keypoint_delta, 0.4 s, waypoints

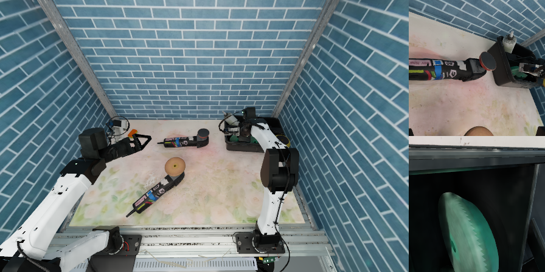R 225 680 581, -4 86 51, 3 -51 86, 10. L -259 517 400, 56 39 73, 73 -65 -22, 92. Camera 798, 1 77 64, 100 -1 0

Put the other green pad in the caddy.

R497508501500499500500511484 L500501498498495506491501505
